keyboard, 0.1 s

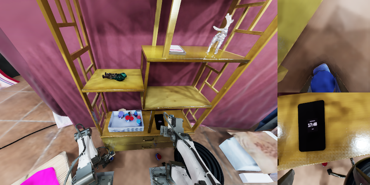R 244 642 357, 7 78 63, 99 0 -10, 91. L -241 1086 284, 48 82 33, 56 1 -83, 32. Camera 1107, 2 62 78, 100 -4 0

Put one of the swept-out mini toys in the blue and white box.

L> a4 r19 s8 k1 q1 x5
